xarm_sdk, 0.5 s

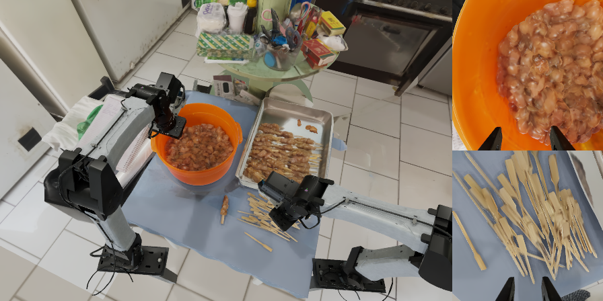R 141 -122 90, 10 5 -99, 68 -73 3, 27. L 380 247 177, 29 -1 -96, -26 -96 -6, 45. Camera -105 41 853, 53 3 -85, 7 -100 1
right.set_servo_cartesian([141.1, -121.7, 90.5, 178.3, -6.2, 43.1])
right.set_gripper_position(238)
left.set_servo_cartesian([379.9, 247.0, 176.6, -176.2, -16.2, -16.0])
left.set_gripper_position(408)

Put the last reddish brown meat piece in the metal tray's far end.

right.set_servo_cartesian([100.2, -72.6, 86.0, 180.2, -4.6, 54.9])
right.set_gripper_position(236)
left.set_servo_cartesian([409.8, 223.0, 126.2, -175.0, -15.2, -16.4])
left.set_gripper_position(405)
